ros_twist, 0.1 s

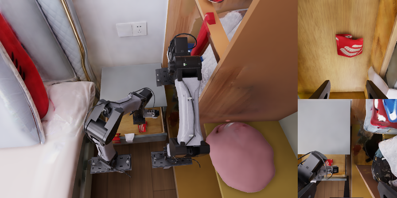R 280 -164 334, 45 1 -89, 1 -100 -1, 92. L 234 -2 0, -2 2 -100, -100 0 2, 54. Camera -111 -44 903, 47 -2 -88, -8 -100 -2

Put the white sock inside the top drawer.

right_twist: {linear: {x: 0.000, y: 0.000, z: 0.000}, angular: {x: 0.00, y: 0.00, z: 0.00}}
right_gripper: {position: 0.092}
left_twist: {linear: {x: -0.001, y: -0.007, z: -0.004}, angular: {x: 0.00, y: 0.00, z: 0.00}}
left_gripper: {position: 0.055}
